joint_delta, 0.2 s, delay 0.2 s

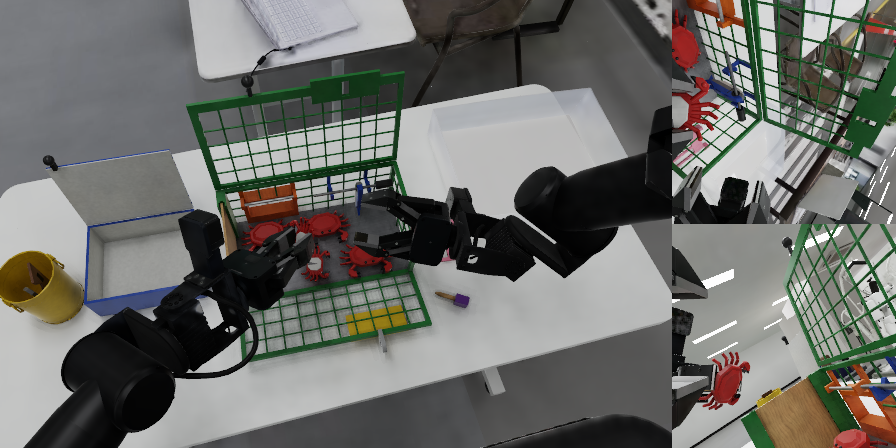R joints -93 -27 156 -77 169 44 63, 481 -62 220, 41 91 6, -45 25 -86, 59. L joints -25 47 -49 -107 72 17 0, 484 37 191, 56 -76 -32, -64 -65 42, 29. Camera 153 62 863, 46 -11 -88, -24 -97 0

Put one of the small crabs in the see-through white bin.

R495507509500499502503501 L511411519639402353205493
